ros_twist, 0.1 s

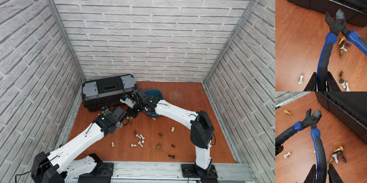R 304 133 163, 16 65 -74, 90 -41 -17, 22. L 228 211 158, 50 14 -85, 51 -85 16, 16. Camera -110 71 880, 63 0 -77, 1 -100 1

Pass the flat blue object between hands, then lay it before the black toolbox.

right_twist: {linear: {x: 0.001, y: -0.002, z: 0.006}, angular: {x: 0.03, y: -0.01, z: -0.02}}
right_gripper: {position: 0.046}
left_twist: {linear: {x: 0.001, y: 0.004, z: 0.000}, angular: {x: 0.00, y: 0.00, z: 0.00}}
left_gripper: {position: 0.000}
